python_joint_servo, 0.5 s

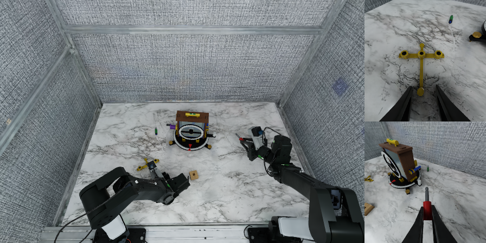R joints -3 78 29 22 -35 -15, 367 -228 140, 77 53 -37, 56 -83 0, 14. L joints -54 95 34 -21 -50 -81, 246 183 20, 68 37 -63, 49 -87 2, 44. Camera -119 60 885, 63 0 -78, -1 -100 0
right.servo_j([-0.051, 1.358, 0.514, 0.390, -0.603, -0.265])
right.gripper.move(0.014)
left.servo_j([-0.949, 1.661, 0.596, -0.369, -0.879, -1.410])
left.gripper.move(0.044)

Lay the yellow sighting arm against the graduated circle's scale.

right.gripper.move(0.000)
left.servo_j([-0.944, 1.666, 0.570, -0.338, -0.875, -1.389])
